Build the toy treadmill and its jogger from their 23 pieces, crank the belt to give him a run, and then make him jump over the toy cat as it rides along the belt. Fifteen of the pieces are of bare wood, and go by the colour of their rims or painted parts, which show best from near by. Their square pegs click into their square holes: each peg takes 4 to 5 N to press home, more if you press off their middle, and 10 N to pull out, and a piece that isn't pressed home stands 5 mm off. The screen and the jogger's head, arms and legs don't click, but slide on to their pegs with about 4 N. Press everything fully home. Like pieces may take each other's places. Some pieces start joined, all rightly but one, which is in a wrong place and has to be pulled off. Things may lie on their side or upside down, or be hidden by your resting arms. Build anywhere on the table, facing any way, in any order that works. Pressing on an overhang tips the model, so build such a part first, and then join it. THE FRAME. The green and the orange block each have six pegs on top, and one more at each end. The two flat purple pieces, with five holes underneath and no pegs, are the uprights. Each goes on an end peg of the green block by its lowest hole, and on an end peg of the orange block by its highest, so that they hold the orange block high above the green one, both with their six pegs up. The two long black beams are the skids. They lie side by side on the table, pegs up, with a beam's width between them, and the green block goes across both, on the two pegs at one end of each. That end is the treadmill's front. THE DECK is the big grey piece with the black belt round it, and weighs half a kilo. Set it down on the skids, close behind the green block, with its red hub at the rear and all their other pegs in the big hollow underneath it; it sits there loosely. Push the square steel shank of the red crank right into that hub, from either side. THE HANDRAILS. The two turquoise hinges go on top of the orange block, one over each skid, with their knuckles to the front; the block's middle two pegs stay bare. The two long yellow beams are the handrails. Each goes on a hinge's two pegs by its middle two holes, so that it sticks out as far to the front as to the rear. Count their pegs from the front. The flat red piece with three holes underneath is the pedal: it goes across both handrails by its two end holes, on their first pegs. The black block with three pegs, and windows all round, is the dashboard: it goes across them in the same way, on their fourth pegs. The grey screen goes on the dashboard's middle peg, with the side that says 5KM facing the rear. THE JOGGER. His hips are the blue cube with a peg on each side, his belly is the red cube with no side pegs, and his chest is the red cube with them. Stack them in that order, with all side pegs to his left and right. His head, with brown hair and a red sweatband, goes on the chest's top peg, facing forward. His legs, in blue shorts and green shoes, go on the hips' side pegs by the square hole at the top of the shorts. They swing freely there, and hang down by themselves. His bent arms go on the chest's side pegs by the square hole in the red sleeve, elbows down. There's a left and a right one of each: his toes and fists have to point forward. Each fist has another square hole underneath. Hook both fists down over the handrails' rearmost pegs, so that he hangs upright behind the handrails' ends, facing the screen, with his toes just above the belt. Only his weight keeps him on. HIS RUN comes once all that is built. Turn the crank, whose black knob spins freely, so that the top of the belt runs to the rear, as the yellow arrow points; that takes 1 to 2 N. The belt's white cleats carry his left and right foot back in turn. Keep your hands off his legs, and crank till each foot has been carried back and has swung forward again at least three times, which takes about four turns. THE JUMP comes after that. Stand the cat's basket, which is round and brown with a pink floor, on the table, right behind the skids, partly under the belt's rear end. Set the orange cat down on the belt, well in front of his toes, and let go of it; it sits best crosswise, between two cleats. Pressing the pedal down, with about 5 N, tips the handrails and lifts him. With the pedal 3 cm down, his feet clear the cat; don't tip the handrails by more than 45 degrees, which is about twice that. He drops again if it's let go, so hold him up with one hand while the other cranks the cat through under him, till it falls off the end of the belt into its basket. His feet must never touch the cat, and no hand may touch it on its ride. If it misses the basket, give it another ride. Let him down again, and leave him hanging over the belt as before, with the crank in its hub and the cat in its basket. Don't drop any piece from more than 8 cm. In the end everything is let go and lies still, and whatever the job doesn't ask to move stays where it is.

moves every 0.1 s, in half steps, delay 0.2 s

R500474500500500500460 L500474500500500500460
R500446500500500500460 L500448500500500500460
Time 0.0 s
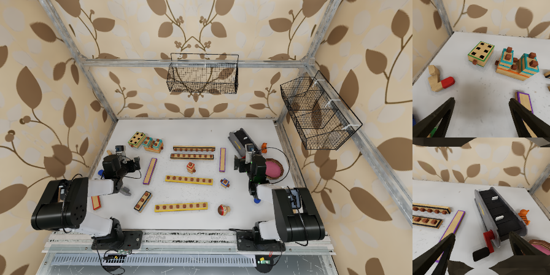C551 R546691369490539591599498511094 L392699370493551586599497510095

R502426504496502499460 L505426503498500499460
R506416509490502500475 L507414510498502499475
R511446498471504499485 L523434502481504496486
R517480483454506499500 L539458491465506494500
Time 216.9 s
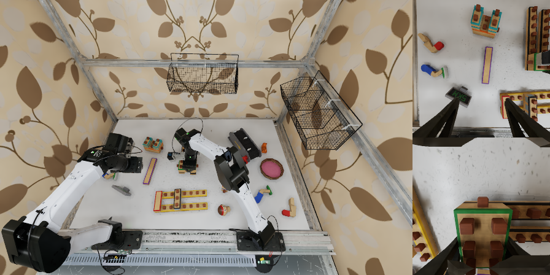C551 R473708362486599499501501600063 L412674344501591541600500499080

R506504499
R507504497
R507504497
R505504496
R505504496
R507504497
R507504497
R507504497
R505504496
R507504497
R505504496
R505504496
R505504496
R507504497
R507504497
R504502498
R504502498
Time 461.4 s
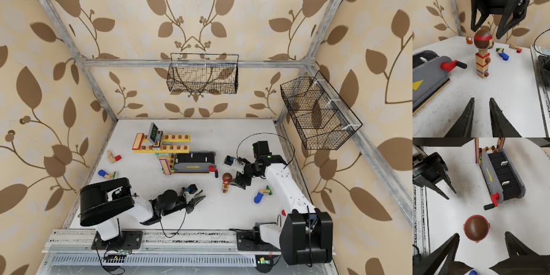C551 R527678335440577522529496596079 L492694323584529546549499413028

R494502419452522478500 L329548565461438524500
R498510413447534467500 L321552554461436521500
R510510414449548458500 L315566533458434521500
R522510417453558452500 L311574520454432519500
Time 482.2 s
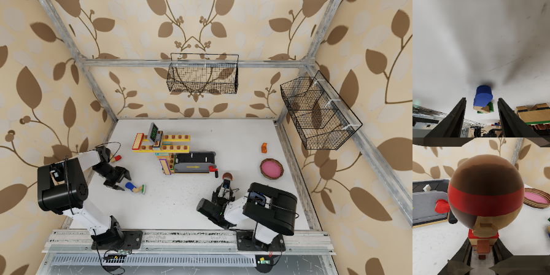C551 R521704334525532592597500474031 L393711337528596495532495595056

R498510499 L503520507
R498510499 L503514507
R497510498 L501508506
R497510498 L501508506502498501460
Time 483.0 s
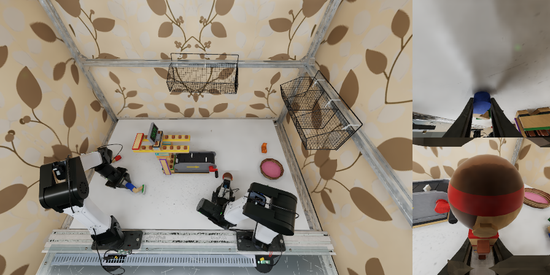C551 R521704334525532592597500474031 L393714337528596496532495595030

R498510499 L500506503500498503479
R497510498 L500506503
R497510498 L499506502
R498510499 L499506502
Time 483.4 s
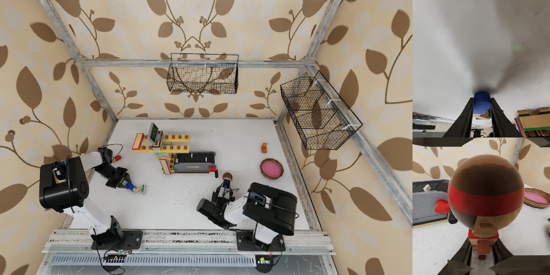C551 R521704334525532592597500474031 L394714337528596496532495595030

R498510499 L499506502
R497510498 L499506502
R497510498 L499506502
R497510498 L497506500
R497510498 L497506500
R497510498 L498506503
R498510499 L498506503
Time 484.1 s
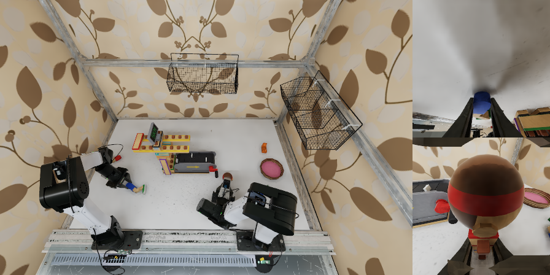C551 R521704334525532592597500474031 L394714337528596496531495595030

R497510498 L498506503
R497510498 L498506503
R497510498 L498506503
R496484499 L498478503
R496458499 L497450505
R496420499 L498400503
R497388500 L497352505
R510400497501498498490 L506344495507504497490
R524428490496498492490 L519362477505510493490
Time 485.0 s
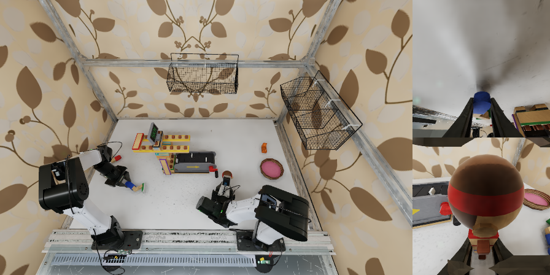C551 R519695334522536591597502476031 L393705340527596498531493595030

R539470479486492488490 L553392447512532484490
R543490474478486489490 L578404438523552475490
R519502477473478493490 L594410434538566471490
R498518482467472494490 L599418433546572469490
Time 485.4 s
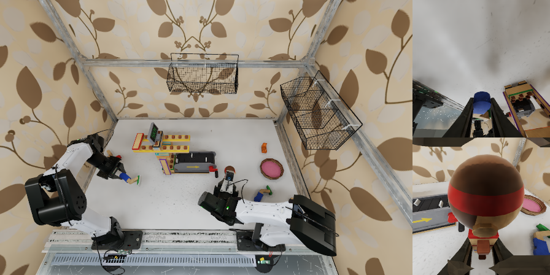C551 R523688332519541589598501479031 L397687338529596504540484590030

R456526486460456494490 L599432430549576469490
R428524488457442499490 L596438434554576469490
R397504490460428508490 L589446441558576470490
R373480496467420516490 L587450447563574471490
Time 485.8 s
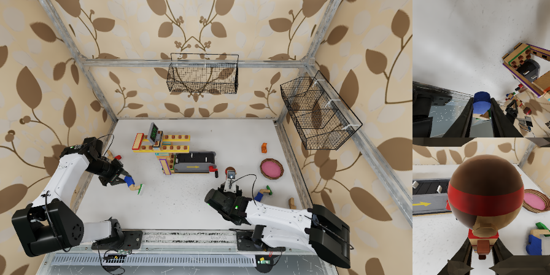C551 R522694329507560580600495495031 L411677328544589513565459564030

R356456498478414524490 L581454459564574472490
R349442498486408527490 L579458468569574473490
R350430496495406531490 L573460481571572472490
R353416496504404535490 L570462488576570473490
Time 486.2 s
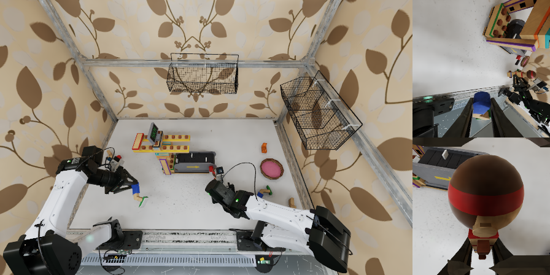C551 R506694327478575562595504530031 L422672320559579518575439525030

R359400495517404539490 L564460504581568472490
R364386494524404542490 L561460511586566473490
R377374493534406546490 L558460522590564471490
R385366492540408548490 L556460525592562470490
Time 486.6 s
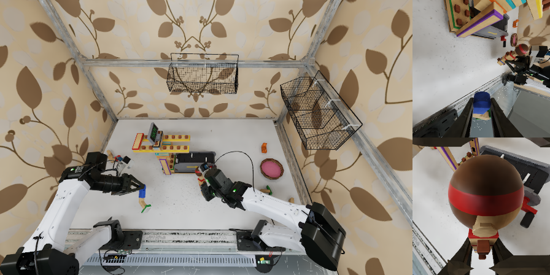C551 R490688326446574541574517566031 L431671318573566518569430482030

R400360488547412551490 L554460531595560470490
R411356483552412552490 L553462535596558468490
R427352482558416553490 L551464536599556468490
R438350480561418556490 L547464534600556466490
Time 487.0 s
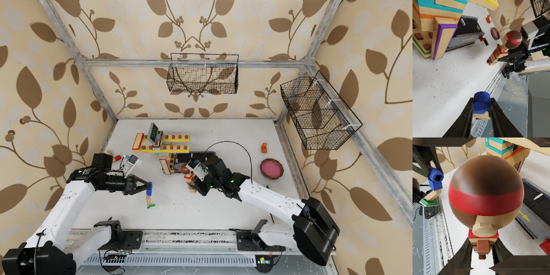C551 R477676326421558521539520590031 L438670321585551516549437440030

R455380480549440545490 L547462526603554465490
R468410482538460532490 L547460521603552463490
R480436486528476523490 L550462509601550461490
R486446492522486518490 L553460506596548462490
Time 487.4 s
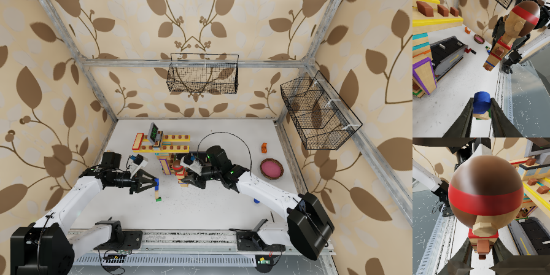C551 R470664324409541504508509599031 L445671324593535509523461411030

R487450498520490517490 L558460502572538471490
R487450501518492516490 L559458503551526477490
R489452502517494514490 L540458506534514483490
R488452504517494514490 L520458510523506485490
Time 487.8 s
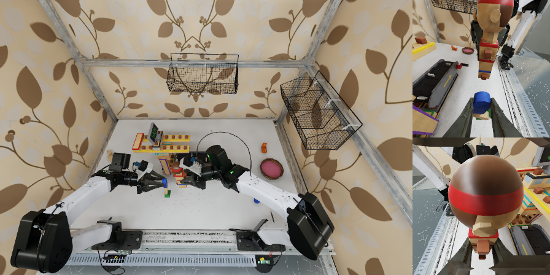C551 R470663323408539501504507600031 L454671323597523499501489401030

R488454504517494514490 L506460512521502488490
R489454505517496514490 L501466506517502490490
R489452505517496514490 L499472502513502492490
R489452505517496514490 L500474500513504492490
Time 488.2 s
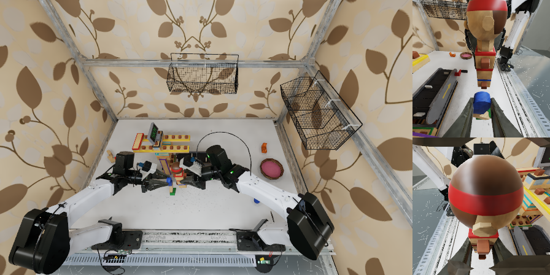C551 R470663323408539500504507600031 L456669324598520498499494400030

R489454505517496514490 L500474497513504492490
R489454505517496514490 L500474497513504492490
R489454505517496514490 L500474497513504492490
R489454505517496514490 L500474497512504494490
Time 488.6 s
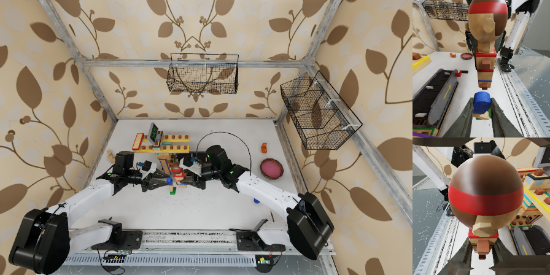C551 R470663323408539500504507600031 L456669325598520498500494400030

R489454505515496513490 L500474497512504494490
R490458503514496512490 L500476497512504494490
R492460501514496512490 L500474497512504494490
R492464501513496509490 L500474497512504494490
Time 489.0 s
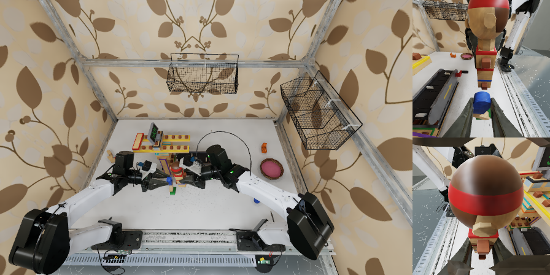C551 R469662323407538501503506600031 L456669325598519498500494400030

R493466503513496509490 L500474497512504494490
R493466503513498509490 L500476497512504494490
R494468501510498510490 L500476497512504494490
R494468501510498510490 L500476497512504494490
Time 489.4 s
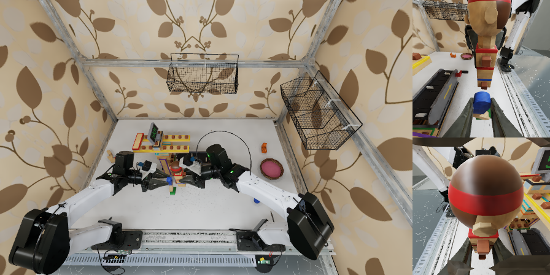C551 R469662323407537501503505600031 L456669325598519498500494400030

R494468501510498510490 L500478497510504493490
R494468501510498510490 L500478497510504493490
R494468501510498510490 L500478497510504493490
R494468501510498510490 L500480497509504494490
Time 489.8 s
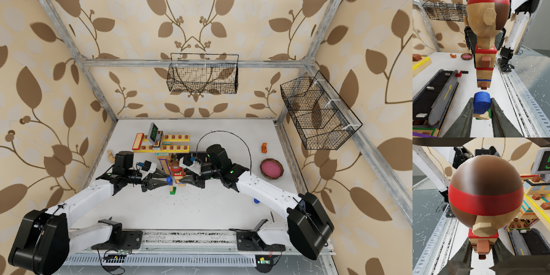C551 R469662323407537501503505600031 L456668324598519498500495400030

R494472501510498507490 L500480497509504494490
R496476499508498506490 L500480497509504494490
R498480499507498505490 L500480497509504494490
R498484499 L500480497509504494490
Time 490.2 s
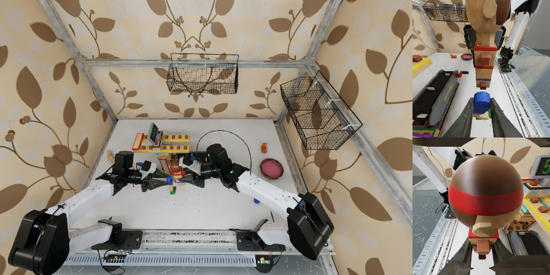C551 R469660324406535501502503600031 L456668325598519499499495400030

R500486497 L500480497509504494490
R500486497 L500480497509504494490
R501486498 L500480497509504494490
R501486498 L500482497508504496490
R501486498 L500486500508502496490
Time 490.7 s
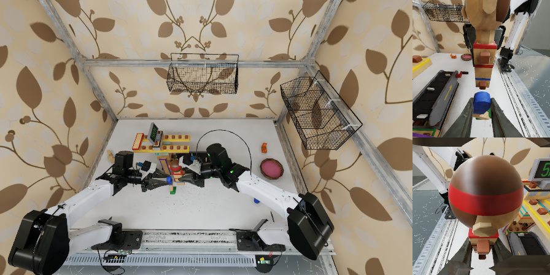C551 R469659324406535501502502600031 L456668324598518498499496400030

R500488497 L499490502
R500488497 L499492504
R498488499 L499494504
R500490500 L499494504
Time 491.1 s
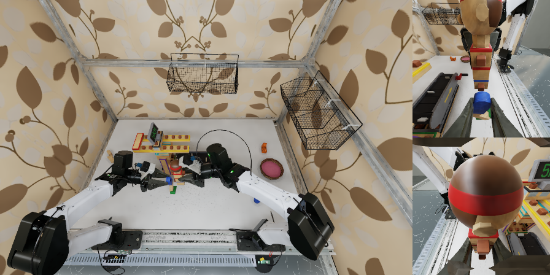C551 R469659324406534501502502600031 L457667324598517497497498400030

R500490500 L499494504
R500492500 L499496504
R500492500 L499494504
R500492500 L505498503
R500492500 L510500503500500497490
R498492499 L515504503
R498492499 L516508502
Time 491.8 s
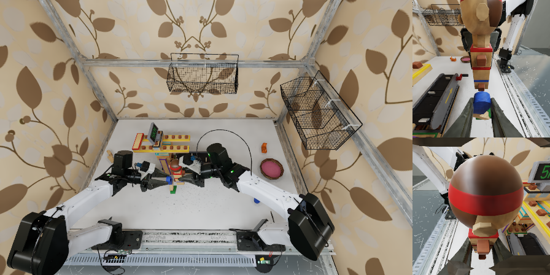C551 R469659324406534501501501600031 L457666324599517498498499400030

R500494500 L518510503497498498490
R500496500 L513510506
R501496498 L509512509
R501496498 L504508512499494502490
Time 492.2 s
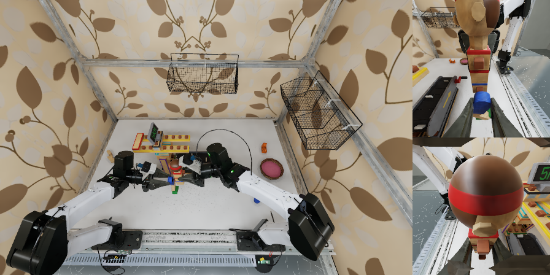C551 R468658324406534501501501600031 L459666323599514495496499400030

R500496500 L503510510499494502490
L501512508498494503490
L503514507498494503490
L501512508498496503490
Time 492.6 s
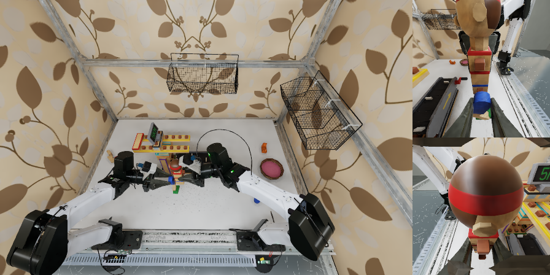C551 R468658324406534501501501600031 L459666323599513496496500400030

L503512507498496503490
L503512507498496503490
L503512507498496503490
L503512507498496503490
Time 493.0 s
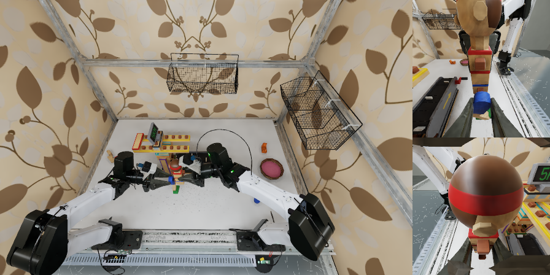C551 R468658324406533501501500600031 L459666324599513496496500400030

L503512507498496503490
L503512507498496503490
L501512506
L501508506
L500506503
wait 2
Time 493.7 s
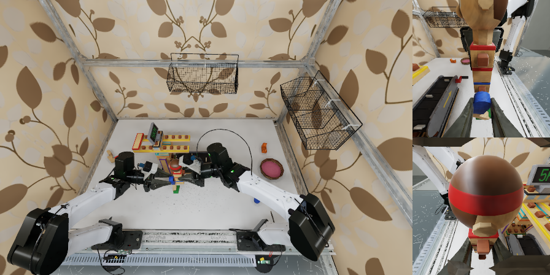C551 R468658324406533501501500600031 L459667324599514498498499400030

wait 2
L503498500
L506494499502500501490
L506492499
L503492500
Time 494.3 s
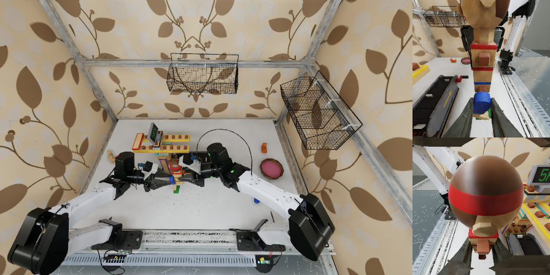C551 R468658324406533501501500600031 L460667324599515498498499400030

L502492501
L502492501
L502492501
L502492501
L502492501
L500492500
L500492500
L500492500
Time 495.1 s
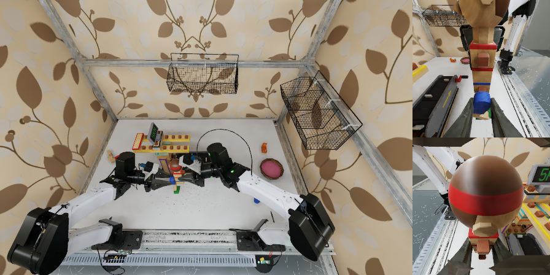C551 R469658324406533501501500600031 L460667324599515498498498400030

L500492500
L500492500
L500492500
L500492500
L500492500
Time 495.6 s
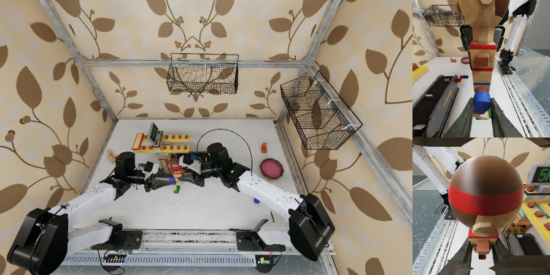C551 R469658324406533501501500600031 L460667324599515498498499400030

L500492500
L502494501
L502494501
L500494500
L500494500
L500494500
L502494501
L502494501
L500494500
L500494500
L502494501
L502492501
L502492501
L502492501
L502492501
L502492501
L502494501
L502494501
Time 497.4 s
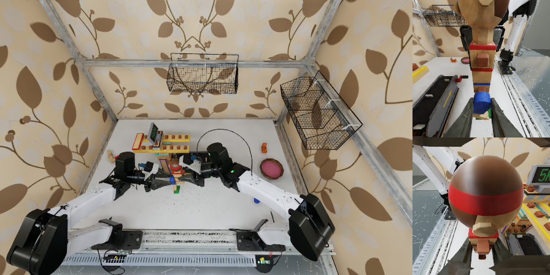C551 R469658324406533501502500600031 L460667324599516498498499400030

L502494501
L502494501
L502494501
L501494498
L501494498
L501496498
L501496498
L501496498
L501496498
L501496498
L500496500
L500496500
L501496498
L500494500
L499490502
L499492502
L499492502
L499494502
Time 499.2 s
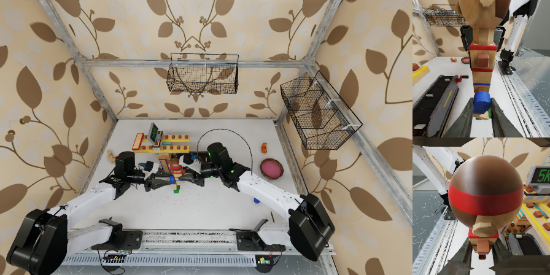C551 R469657324406533502502500600031 L460667324599516499499498400030

L499494502
L500494500
L500494500
L499494502
L499494502
L497494500
L496492502
L496492502
L497492500
L497494500
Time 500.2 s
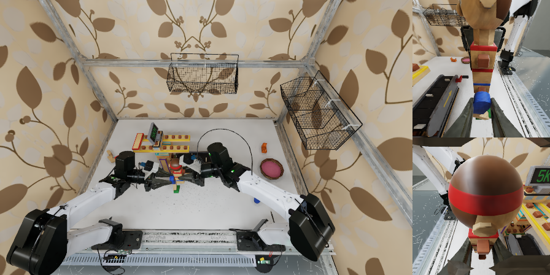C551 R469657325406533502502500600031 L460666325599516498499497400030

L497494500
L497494500
L497494500
L497498500
hold
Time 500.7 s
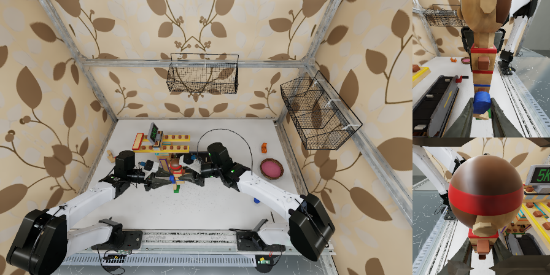C551 R469658324406533502502500600031 L460666325599516498498498400030

hold
hold
L496502502
hold
L497504500
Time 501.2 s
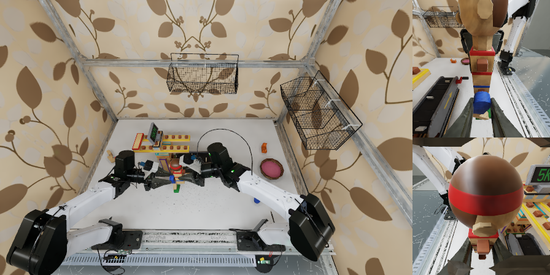C551 R469658324406533502502500600031 L460665325599515498498499400030

L497506500
L497504500
L497504500
L497504500
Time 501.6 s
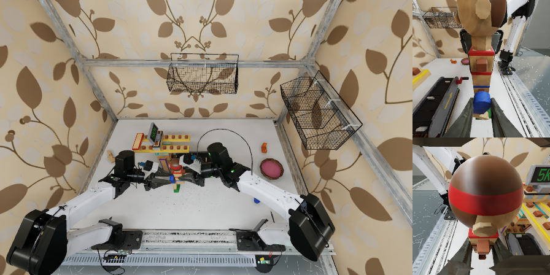C551 R469658324406533502502500600031 L460665324599515498497500400030

L497504500
L497504500
L497506500
L497506500
L499506502
L499506502
L499506502
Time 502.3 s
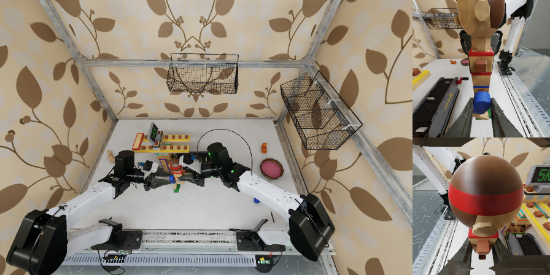C551 R469658324406533502502500600031 L460665324599515497497500400030

L498508503
L498508503
L499508502
L500508503
L500508503
L500506503
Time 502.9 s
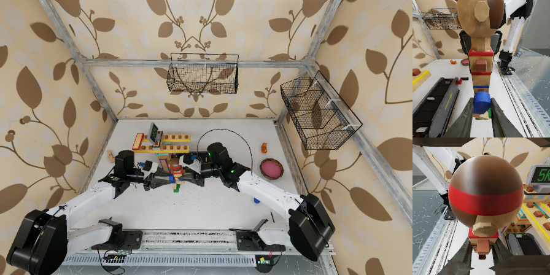C551 R469657324406533502502500600031 L460665325599515497497501400030

L499508502
L500506503
L500506503
L500506503
L499508502
L500506503
L499506502
L500506503
L500506503
L499506502
L499506502
L499506502
L499506502
L499506502
L499506502
L499506502
L499506502
L499506502
L499506502
L499506502
L499506502
L500504500
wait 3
L503502500
L504502501
L504502501
L504502501
L503502502
L503502502
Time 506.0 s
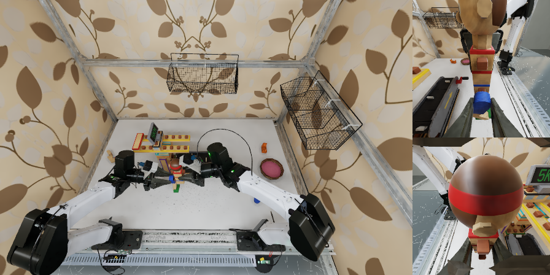C551 R469657324406533502502500600031 L460665325599515497497500400030

L503502502
L503502502
L503502502
L503502502
L503502502
hold
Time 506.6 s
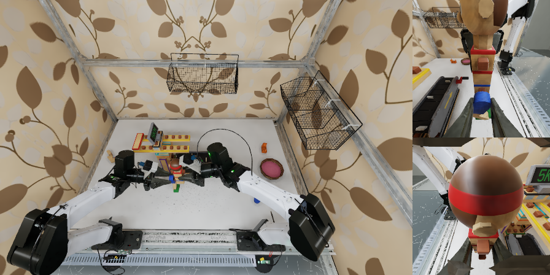C551 R469657324406533502502500600031 L460665325599515498498499400030

hold
hold
hold
hold
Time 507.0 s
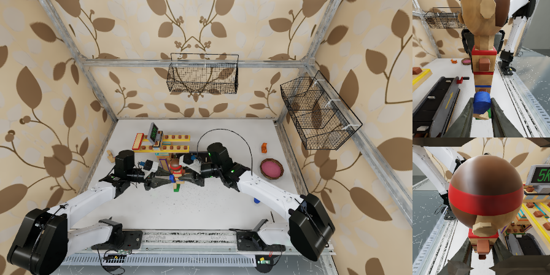C551 R469658324406533502502500600031 L460665325599515498498500400030

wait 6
L500502497
L498504496
L498502496
hold
hold
hold
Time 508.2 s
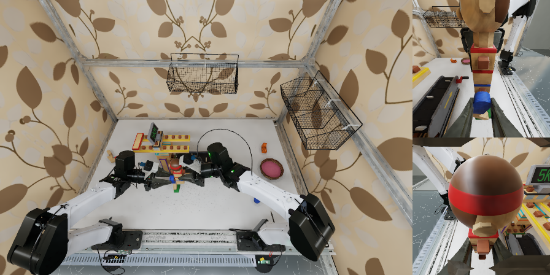C551 R469658324406533502502500600031 L460666325599515498498499400030

L501498498
L506498499
L504498501
L503496500
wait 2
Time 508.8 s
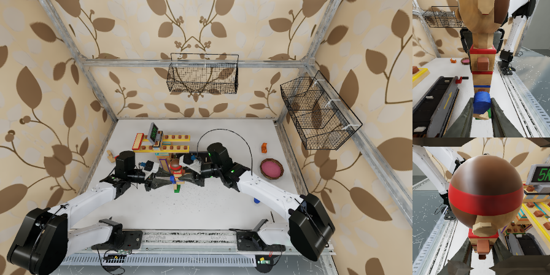C551 R469658324406533502502500600031 L461666325599515498498499400030

L503498500
L506500499
L506500499
L504498501
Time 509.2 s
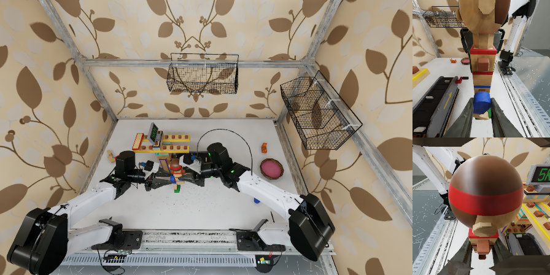C551 R469658324406534502502500600031 L461666325599515498498499400030

L503498500
hold
hold
L503498500
